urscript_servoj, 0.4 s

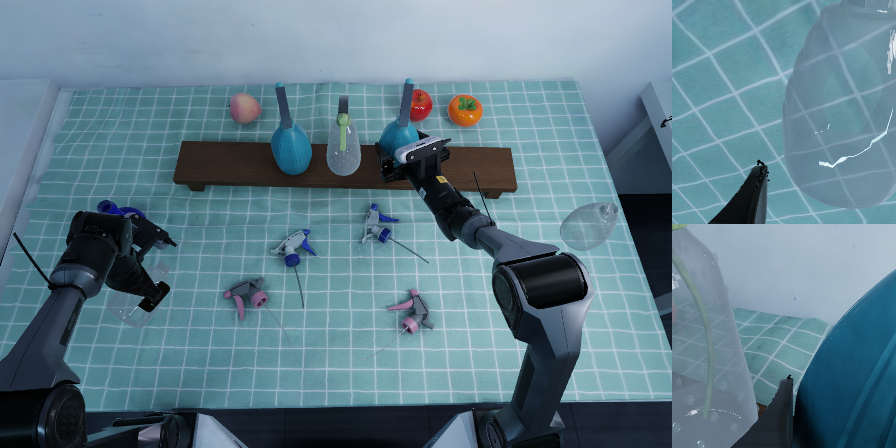R joints 10 120 -65 -18 -41 10, 544 -142 143, 91 38 -19, 39 -92 0, 81. L joints 5 86 -58 15 69 27, 247 369 120, -5 27 -96, -51 -83 -21, 98. Camera 22 -18 857, 43 1 -90, -1 -100 -2
servoj([0.1824, 2.0937, -1.1426, -0.3189, -0.7213, 0.1760]) # right
rq_move(49) # right
servoj([0.0845, 1.5050, -1.0104, 0.2631, 1.2042, 0.4638]) # left
rq_move(4) # left

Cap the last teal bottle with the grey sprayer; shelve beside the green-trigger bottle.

servoj([0.1836, 2.1277, -1.1383, -0.3043, -0.7602, 0.1562]) # right
rq_move(152) # right
servoj([0.0845, 1.5050, -1.0122, 0.2631, 1.2042, 0.4638]) # left
rq_move(0) # left
